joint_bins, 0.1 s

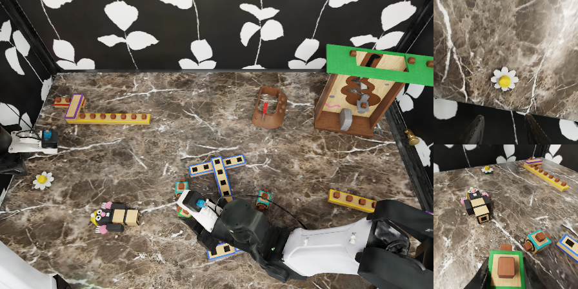R joints 61 101 32 46 -1 -1, 208 77 81, 43 81 -40, 88 -47 -1, 31. L joints 29 110 92 -71 -1 106, 319 479 113, 0 2 -100, -98 -22 -1, 46. Camera 1 5 712, 53 1 -85, 0 -100 -1

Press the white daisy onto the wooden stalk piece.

128 128 128 128 128 128 0 129 129 127 129 128 129 126
